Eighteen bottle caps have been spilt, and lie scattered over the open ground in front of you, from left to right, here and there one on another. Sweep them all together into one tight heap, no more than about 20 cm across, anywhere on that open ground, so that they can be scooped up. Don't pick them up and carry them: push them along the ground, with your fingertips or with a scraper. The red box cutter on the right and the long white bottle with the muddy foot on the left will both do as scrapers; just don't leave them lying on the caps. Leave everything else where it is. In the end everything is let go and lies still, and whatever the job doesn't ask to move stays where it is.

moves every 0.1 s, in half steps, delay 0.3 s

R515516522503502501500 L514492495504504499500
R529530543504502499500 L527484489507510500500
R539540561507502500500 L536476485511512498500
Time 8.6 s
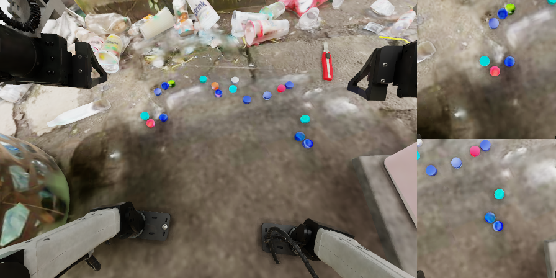C567 R573562298502588548600500495094 L435563312502589546599503490094

R548542574512502499494 L541468479513514498500
R547538580515502497494 L544460475517514496500
R547534580517500496500 L544458472517514496500
R546532582518500498500 L544458472515512494500
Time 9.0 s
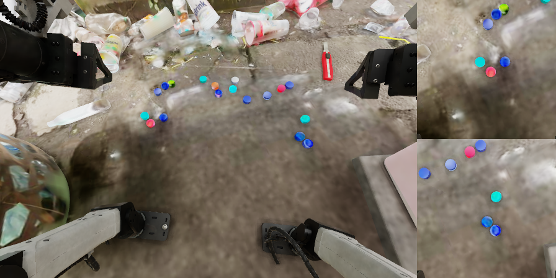C567 R577568304503588547600501493092 L439562311504588547599504485094

R549534583518500498500 L545456474517512493500
R549534580518502498500 L545454474517512493500
R549534580517500496493 L544450472519512492500
R551534582517500496493 L542446474519512492500
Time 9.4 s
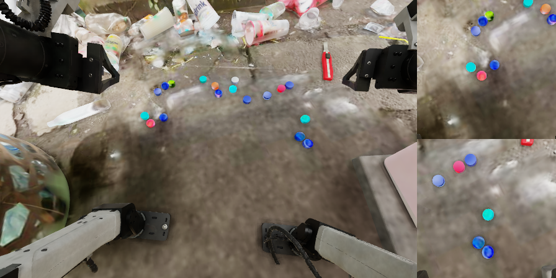C567 R583576314504586551600501491089 L446559309509586551597504476094

R549532580517500496500 L540446473520512491500
R549536580517502496500 L540446473520512491500
R551536579517502496500 L541448472520512491500
R550536577515502497500 L542446474520512491500
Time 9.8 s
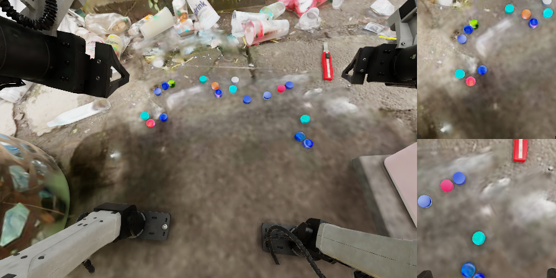C567 R590583325505584554599500490083 L452555307514583554595504469094

R552538576516502499494 L539446476520510491500
R553536578518502498494 L538444477520510491500
R554528579519502497500 L533444478520508491500
R553524582519502497500 L531442479522508490500
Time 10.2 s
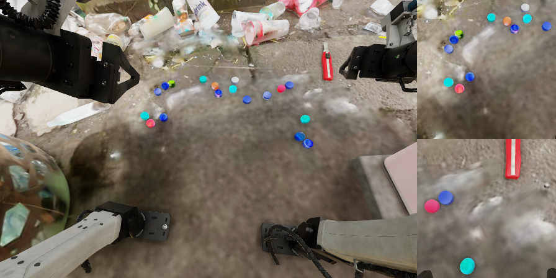C567 R596592335507582557599500488080 L460552304522580556592503460094

R553522585519502497500 L531442479522506490500
R554514587521504495500 L531442481524506489500
R554514587521504495494 L531440481524506489500
R553518585521504495494 L528438484525506488500
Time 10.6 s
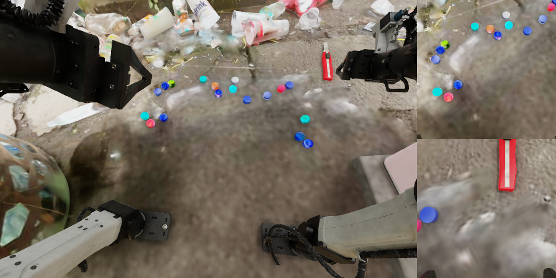C567 R602602344507580559599501487077 L467548301529577557588502453094

R553522582519504497500 L529436485524506486500
R548530581518504498500 L515444490521502488500
R544532579518504498500 L504452495519498489500
R538530573516504499500 L494460499516494492500
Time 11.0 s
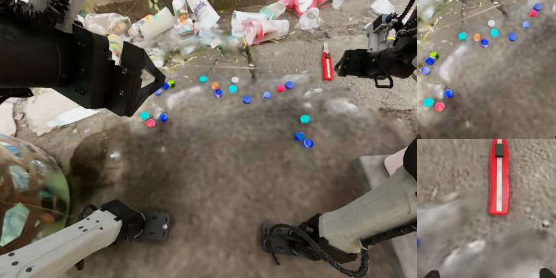C567 R608609355509578562599500487072 L474544298535573558584502446094

R531516556513504498500 L494464499514496493500
R525510551513504498500 L493464497513496491500
R520506547513502498500 L495464496513496491500
R520508547512502497500 L495464496513496491500
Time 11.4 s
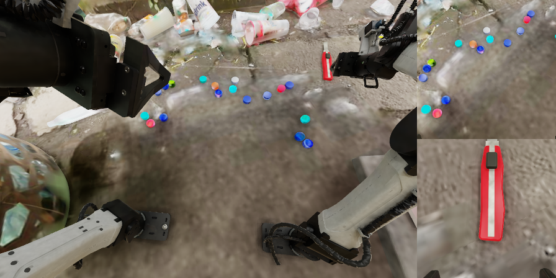C567 R612619363510576564599500486072 L475543298536572559584502446094

R515512543509502499500 L495464496513496491500
R511510538509502499500 L493464497514496493500
R512504533509502499500 L493464497514496493500
R511502531509502499500 L495468496513498494500
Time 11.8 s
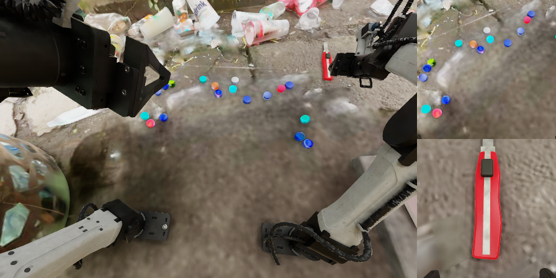C567 R614622367510575565599499485072 L475543298536572559584502446094

R511502531509502499500 L496472498510498493500
R511504534509502499500 L497476499510498493500
R510504532507502500500 L499476498508498494500
R507500529507502500500 L499478498508498494500
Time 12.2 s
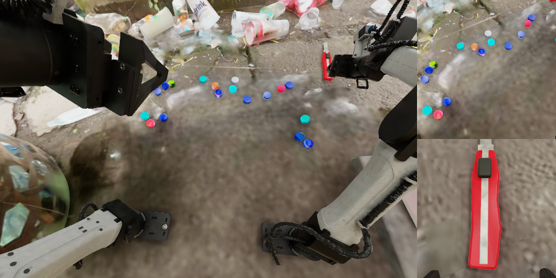C567 R615625369510575565599500485072 L475541297536570561585502447094

R507494524506502498500 L498478497508498494500
R505492521506502498500 L496478498509498496500
R505490521506502498500 L496478498509498496500
R503492519506502498500 L496478498509498496500
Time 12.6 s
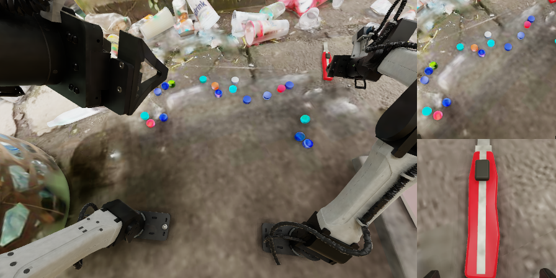C567 R616626370510575565599500485072 L475541297536570561585502447094

R503494519506502498500 L496478498508500494500
R505494518506502498500 L496478498508500494500
R503492519506502498500 L498480497508500494500
R503492519506502498500 L501482497507500496500
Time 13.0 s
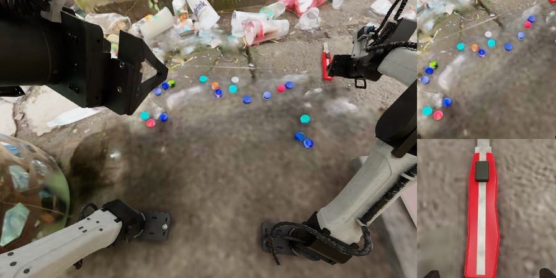C567 R616626370510575566599500485072 L475541297536570562585502447094

R505492518506502498500 L501484497507500496500
R503494519506502498500 L497486499505500497500
R503494519506502498500 L498486501505500497500
R503494519506502498500 L499486498505500497500
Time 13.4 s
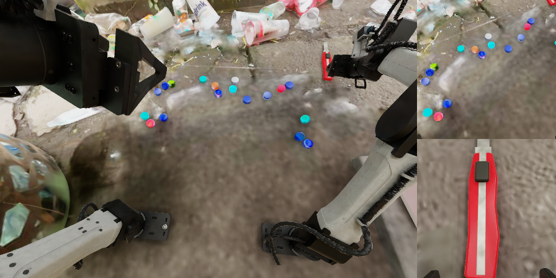C567 R616626370510575566599500484072 L475540297537569562585502447094

R503494519506502498500 L501486497505500497500
R503494519506502498500 L499486498505500497500
R504494517506502498500 L497486499505500497500
R501494512 L497486499505500497500
R500496507 L499486498505500497500
R501498504 L501486497505500497500
L499486498505500497500
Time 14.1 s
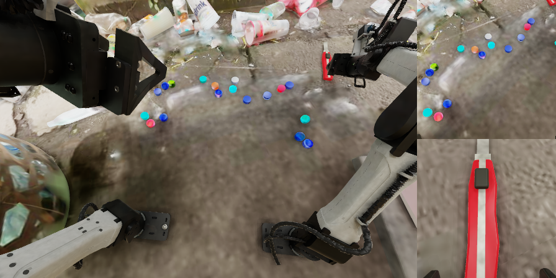C567 R616625372511573567599500484072 L475540297537569562585502447094

L497486499505500497500
L499486498505500497500
L499486498505500497500
L499486498505500497500
L497486499505500497500
R498508516498500501500 L499486498505500497500
R497518528496500501500 L499486498505500497500
R496528537494500502500 L499486498505500497500
R491540530488500503500 L497486499505500497500
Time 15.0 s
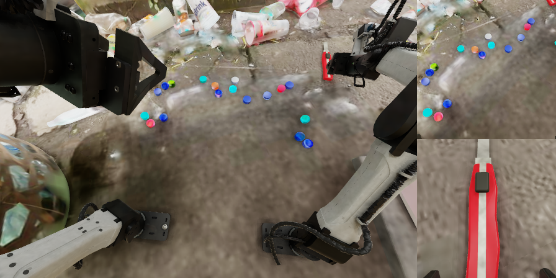C567 R616625373511572568599500484072 L475540297537569562585502447094

R491556508486502505500 L499486498505500497500
R494564492486502505500 L499486498505500497500
R498566479488502503500 L499486498505500497500
R501562480489502502500 L497486499505500497500
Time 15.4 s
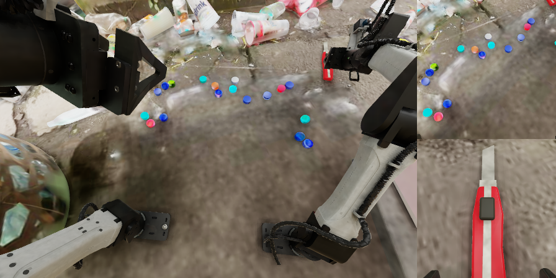C567 R616628382511571570599499485072 L475540297537569562585502447094

R499562481492502503500 L499486498505500497500
R500562483492502503500 L499486498505500497500
R500562483492502503500 L499486498505500497500
R500560483494502502500 L497486499505500497500
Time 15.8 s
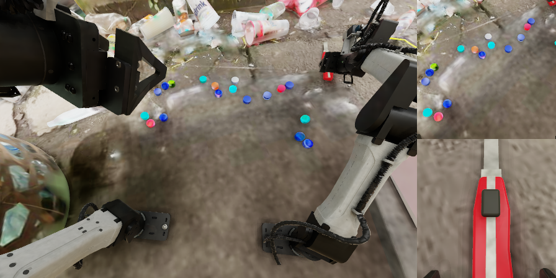C567 R616634382511572568599500485072 L475540297537569562585502447094

R500544483494502502500 L499486498505500497500
R499534481492502503500 L499486498505500497500
R500534478491502504460 L499486498505500497500
R500536478489502502460 L497486499505500497500
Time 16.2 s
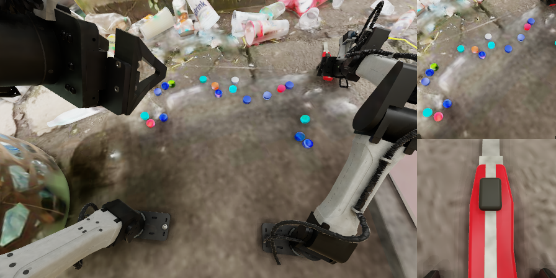C567 R616638382511572569599499485072 L475540297537569562585502447094

R497536478491502504460 L499486498505500497500
R499534477489502502465 L499486498505500497500
R499536477489502502466 L499486498505500497500
R499536477489502502466 L497486499505500497500
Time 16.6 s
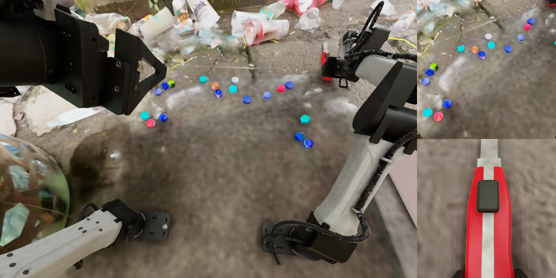C567 R616638382511572569599499485036 L475540297537569562585502447094

R499502477494502502490 L497486499505500497500
R497468478497502502490 L499486498505500497500
R494422466 L502486499505500497500
R489380455 L501486497505500497500
R482350437 L497486499505500497500
R488364450 L497486499505500497500
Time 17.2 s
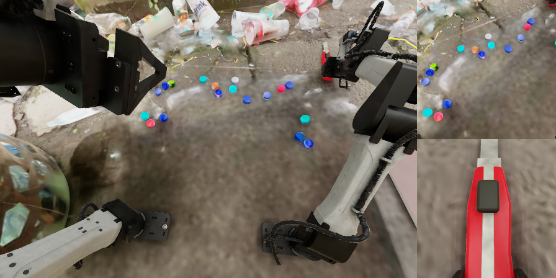C567 R616637382511572569599500484036 L475540297537569562585502447094

R485368442 L499486498505500497500
R481422426500504500490 L501486497505500497500
R473466400494508502490 L499486498505500497500
R479480408498510501490 L497486499505500497500
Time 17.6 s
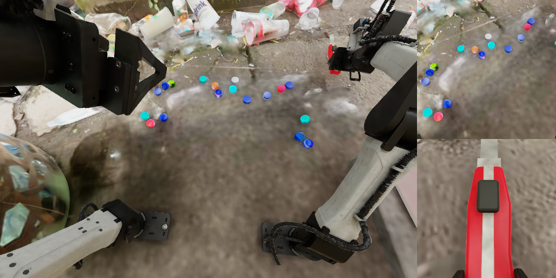C567 R614620377511571569599499484036 L475540297537569562585502447094

R487470420505512497490 L497486499505500497500
R491456429513512494490 L499486498505500497500
R493446437516512492490 L501486497505500497500
R493444437518512490490 L499486498505500497500
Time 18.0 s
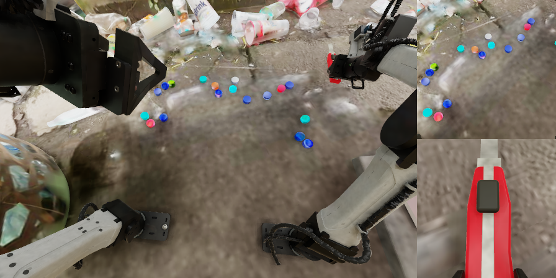C567 R608624362510578562598502481036 L475540297537569562585502447094

R491448434518514490490 L497486499505500497500
R492456438514512493490 L497486499505500497500
R491460434513512494490 L499486498505500497500
R492460438514512493490 L501486497505500497500
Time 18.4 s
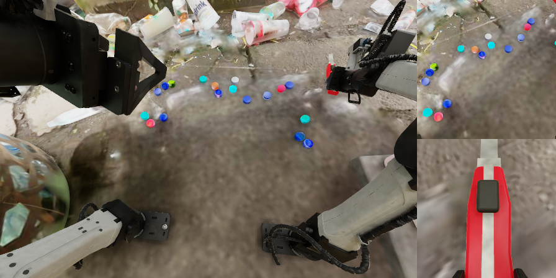C567 R604624350514577562597501477036 L475540297537569562585502447094

R489464435512512492490 L501486497505500497500
R497462456512510492490 L497486499505500497500
R499462467513508494490 L497486499505500497500
R499466470513508494490 L497486499505500497500
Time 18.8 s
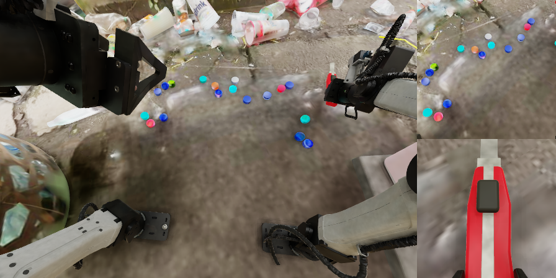C567 R601624339517577562596501472036 L475540297537569562585502447094

R496472462510506493490 L501486497505500497500
R496470466510506493490 L501486497505500497500
R498468472510506493490 L499488498505500497500
R500468476510506493490 L498488501
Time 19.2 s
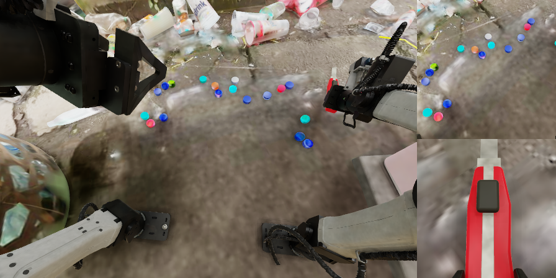C567 R600624335519576562595501469036 L475540297537569562585502447094

R499470477510506493490 L500488500
R498472475508504494490 L500490500
R498474475508504494490 L500490500
R499472481508504494490 L498490501
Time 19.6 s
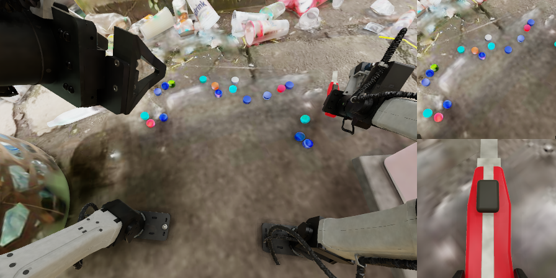C567 R599624331521576562595500467035 L475540297537569563585502447094

R500472486508504494490 L497490499
R500470490508502494490 L497490499
R500472490508502494490 L499490498
R500472490508502494490 L499490498
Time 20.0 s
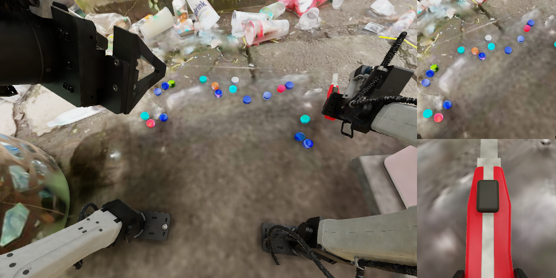C567 R598624330522576562594500466035 L475539297537568563585502447094

R500472490508502494490 L499490498
R500472490508502494490 L499490498
R500472490508502494490 L499490498
R501474494508502497490 L499490498
R501480497506500498490 L499490498
R501482494 L499490498
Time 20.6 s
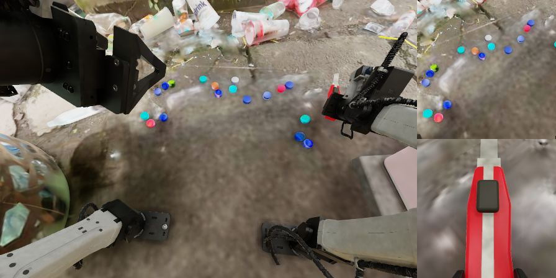C567 R598623329523575562594500466035 L475539297537568563585502447094

R499482496 L499490498
R499482496 L497490499
R499482496 L497490499
R502482496 L499490498
R502482496 L499490498
R499484496 L499490498
R499488496 L497490499
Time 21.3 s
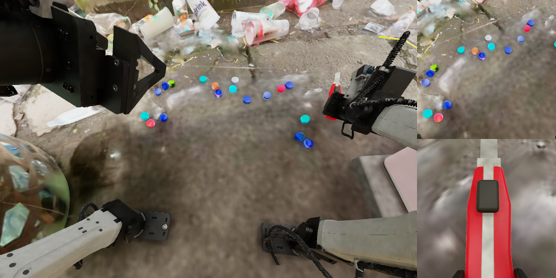C567 R598622329523574563594500466035 L475539297537568563585502447094

R501490494 L499490498
R501490494 L499490498
R499490496 L499490498
R499490496 L497490499
R501490494 L497490499
R501490494 L499490498
R499490496 L499490498
R499490496 L499490498
R500516493 L497490499
R498542489500498500490 L499490498
R498568489496498501490 L499490498
R501586494494498502490 L499490498
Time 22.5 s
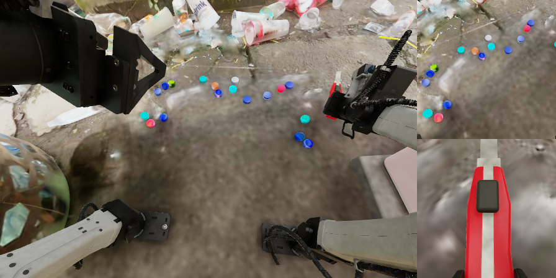C567 R598622329523574564594500466035 L475539297537568563585502447094

R503582498 L497490499
R501568497 L497490499
R503548501 L499490498
R504542502 L499490498
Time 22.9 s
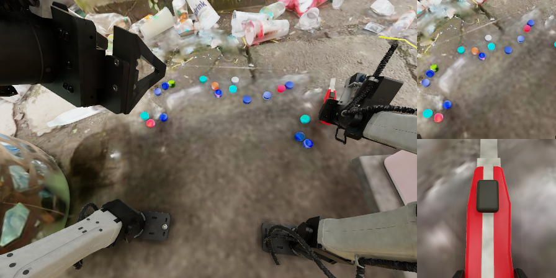C567 R598633327522576561594500466035 L475539297537568563585502447094

R486534512502492499490 L499490498
R466528518497486499490 L497490499
R441526528494476502490 L499490498
R424522537492470503490 L499490498
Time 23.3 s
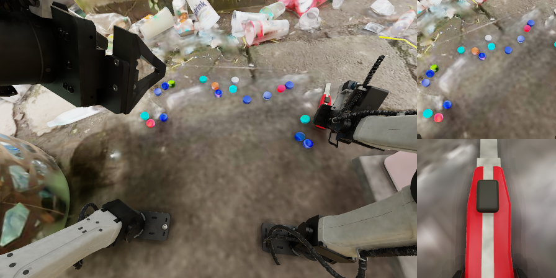C567 R598637329523573564594500466035 L475539297537568563585502447094

R419522541491468501490 L499490498
R416522540491466501490 L497490499
R415522536491466501490 L497490499
R416522533491466501490 L499490498
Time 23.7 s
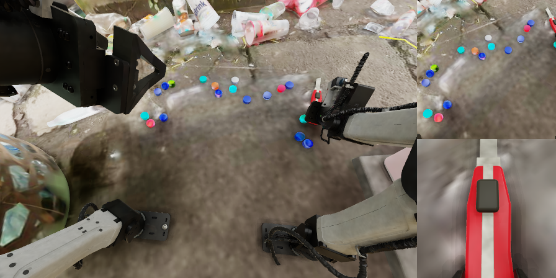C567 R589637336517572567597499476035 L475539297537568563585502447094

R414524530489466502490 L499490498
R410524527489466502490 L499490498
R408524524489468502490 L497490499
R407526520488468501490 L499490498
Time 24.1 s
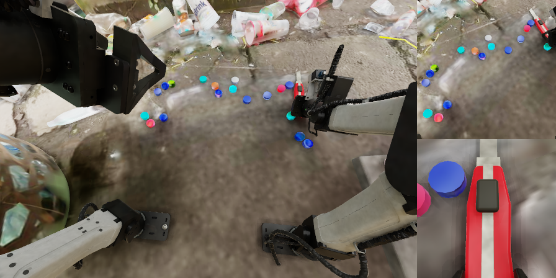C567 R577637343507572569600499491035 L475539297537568563585502447094

R407526517488468501490 L499490498
R409526516488468501490 L499490498
R410526513488468501490 L497490499
R409526511490470500490 L497490499
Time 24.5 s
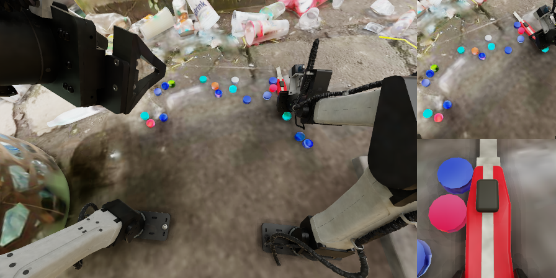C567 R563637349497572569600499505035 L475539297537568563585502447094

R406528508490470500490 L499490498
R407530505489470498490 L499490498
R409528504487470499490 L499490498
R409530501487470499490 L497490499
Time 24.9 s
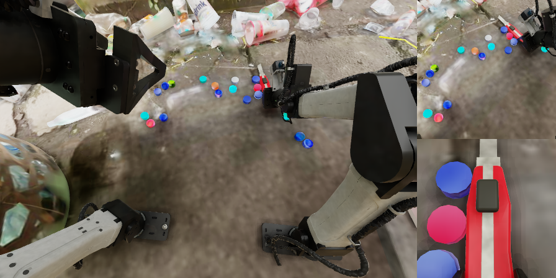C567 R549637353488572569598499519035 L475539297537568563585502447094

R408532497487472499490 L499490498
R407532495487472499490 L499490498
R406532494489472498490 L499490498
R407532491488472496490 L497490499
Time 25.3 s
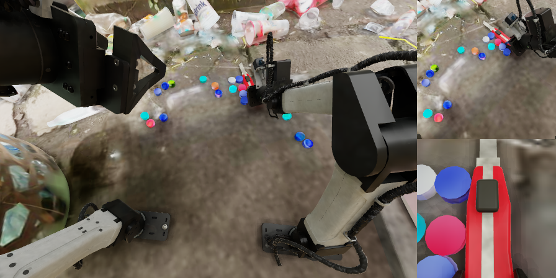C567 R535637356480572567595498531035 L475539297537568563585502447094

R409534487488474496490 L497490499
R409534487488474496490 L499490498
R409536484488474496490 L499490498
R412536485488476496490 L499492498
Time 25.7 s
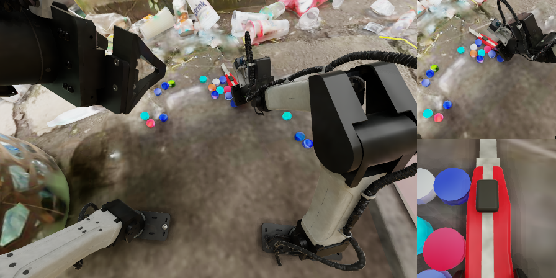C567 R520637358472571564591498542035 L475539297537568563585502447094

R413536482487476495490 L499490498
R412538480487476495490 L499490498
R423538480487478495490 L497490499
R437538478487482495490 L498490501
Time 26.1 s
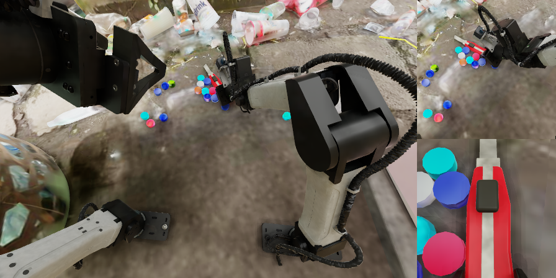C567 R505637358465571561586498551035 L475539297537568563585502447094

R465506478487486495490 L499490498
R485472481489490495490 L500490500
R499442484491494497490 L499490498
R501412487494494499490 L497492499
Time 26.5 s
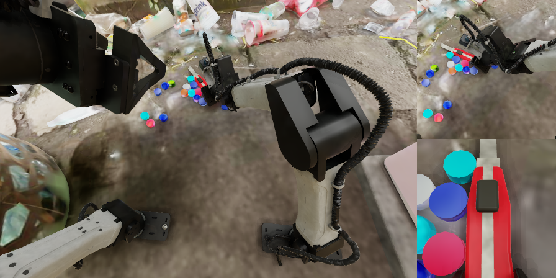C567 R493637358461571558582498557035 L475539297537568563585502447094

R499384488498494501490 L500492500
R495362496505494504490 L499492498
R496392498505494504490 L499492498
R498432494502494503490 L497492499
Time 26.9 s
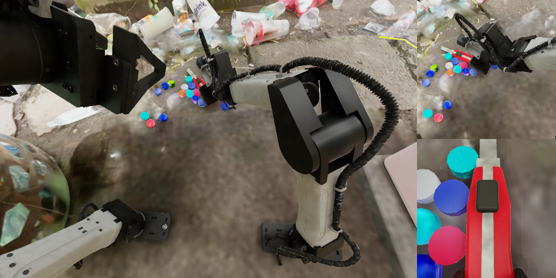C567 R494631356462575555582499558035 L475539297537568563585502447094

R500472490497494499490 L498492501
R501488487494494499490 L500492500
R499484491497494499490 L500492500
R498482494498494501490 L500492500
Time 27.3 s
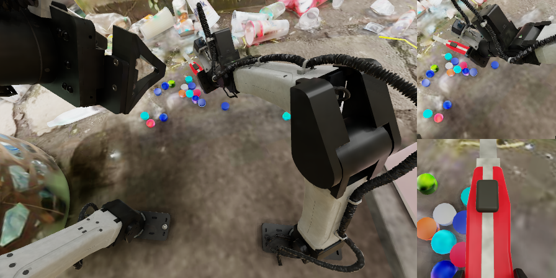C567 R493620357461572557582499558035 L475539297537568563585502447094

R498480497 L498492501
R498478497501494502490 L498492501
R498478497 L500492500
R498478497 L500492500
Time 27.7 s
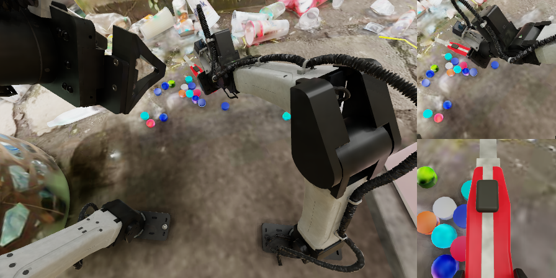C567 R493620356461573556581499558035 L475539297537568563585502447094

R498478497 L500492500
R498478497 L498492501
R499480498 L500492500
R500478500 L500492500
R499478503 L500492500
R499480503 L498492501
R499480503 L498492501
R498480504 L500492500
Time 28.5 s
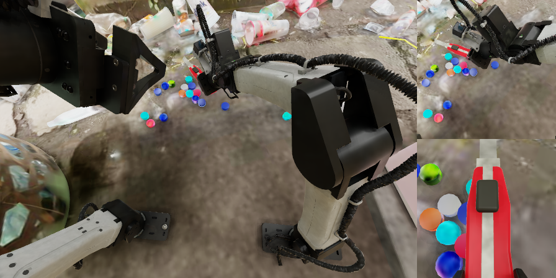C567 R493620355460574554580500560035 L475539297537568563585502447094

R501482504 L500492500
R501482504 L500492500
R501482504 L498492501
R499482506 L498492501
R501482504 L500492500
R499482506 L500492500
R499484503 L500492500
R499486503 L498492501
R499486503 L500492500
R499488503 L500492500
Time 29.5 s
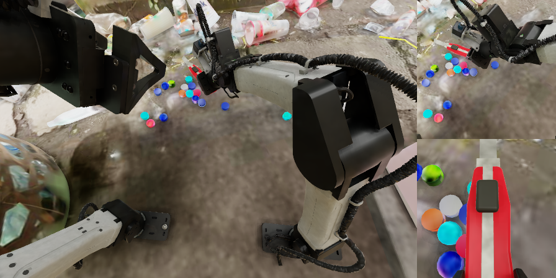C567 R493619355459573555580500560035 L475539297537568563585502447094

R499488503 L500492500
R499488503 L498492501
R523490484501514502490 L498492501
R547492466501530502490 L500492500
R569500448500544500490 L500492500
R579510449502552499490 L500492500
R580516453503558501490 L500492500
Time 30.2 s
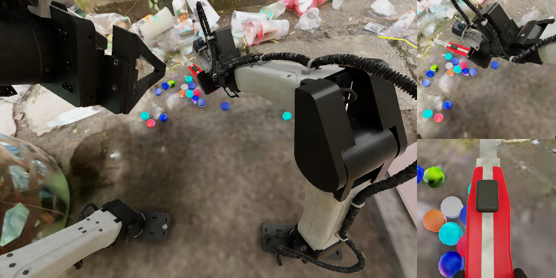C567 R494617353460573555581500558035 L475539297537568563585502447094

R578520454503560501490 L500492500
R580516453503560501490 L498492501
R581512455504560499490 L498492501
R584512453506562498490 L498492501
